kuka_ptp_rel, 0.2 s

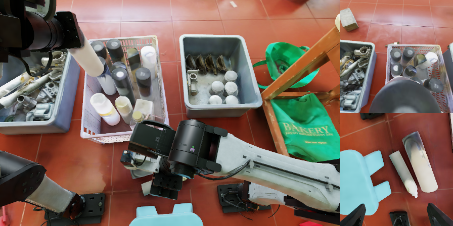R joints 69 93 94 -83 -14 -7, 75 -3 212, -18 21 -96, 95 -21 -22, 87. L joints -22 105 143 -84 -18 -20, 400 209 404, 72 5 -69, 9 -100 2, 46. Camera 45 -1 717, 39 -6 -92, -6 -100 4

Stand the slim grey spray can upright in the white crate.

R: PTP_REL {A1 3.22, A2 1.11, A3 -1.88, A4 1.57, A5 2.96, A6 -4.29}
R: GRIP(87.7)
L: PTP_REL {A1 0.09, A2 0.25, A3 0.51, A4 -0.29, A5 0.00, A6 -0.19}
L: GRIP(1.3)
